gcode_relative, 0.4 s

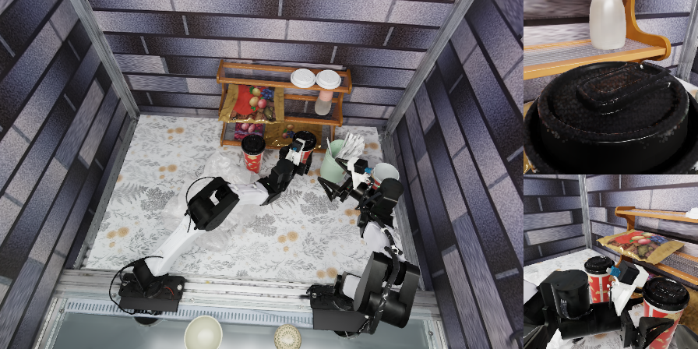R 326 -238 261, 63 78 -1, 78 -63 -1, 94. L 502 -169 128, 90 -44 -5, -44 -90 -1, 78. Camera -161 -34 1002, 53 1 -85, 6 -100 2

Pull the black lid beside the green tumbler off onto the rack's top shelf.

T1 G91 G1 X0.0 Y0.0 Z0.0 A0.0 B0.0 C0.0 S94.8
T2 G91 G1 X-34.8 Y20.7 Z34.3 A0.2 B0.0 C-8.4 S74.8
